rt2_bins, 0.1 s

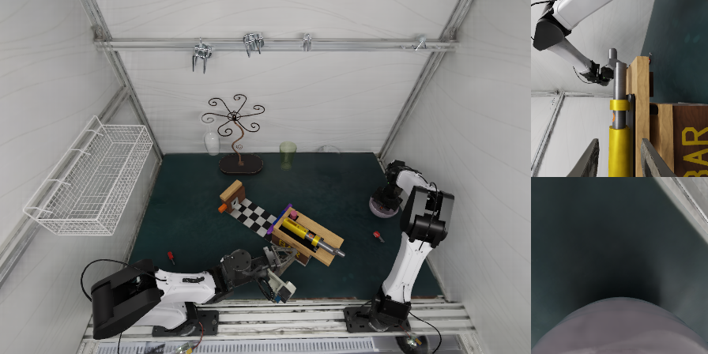R 416 -459 24, 9 -9 -99, -71 -71 0, 16. L 149 -30 174, 36 -93 -9, -10 6 -99, 37. Camera -135 66 887, 64 -2 -76, -2 -100 1

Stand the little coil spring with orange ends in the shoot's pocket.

0 128 128 128 128 128 128 230 128 128 128 128 128 128 155
